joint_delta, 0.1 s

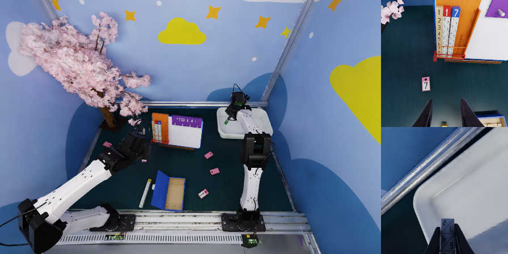R joints 0 127 113 -34 7 38, 591 -329 150, 66 -13 -74, -54 -77 -34, 16. L joints -35 66 58 -40 -17 -23, 291 163 209, 70 -12 -71, -12 -99 5, 35. Camera -135 -51 894, 63 -1 -78, 0 -100 1

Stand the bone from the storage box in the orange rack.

R540426457348473710484 L355580542585361362506
